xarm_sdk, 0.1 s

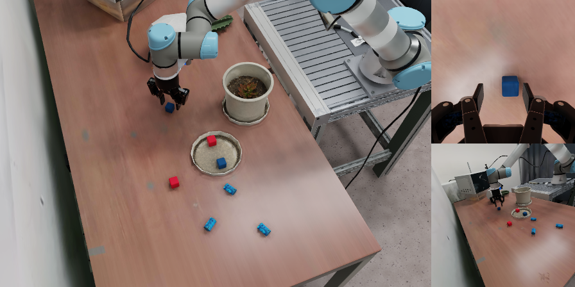R 725 -136 50, 0 0 -100, 72 -69 0, 56. Camera 895 734 1153, -19 -51 -84, -93 36 0
arm.set_servo_cartesian([725.1, -136.0, 50.2, 179.9, 0.2, 46.2])
arm.set_gripper_position(539)

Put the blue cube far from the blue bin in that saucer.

arm.set_servo_cartesian([726.4, -153.1, 47.4, 180.1, 0.3, 43.7])
arm.set_gripper_position(544)
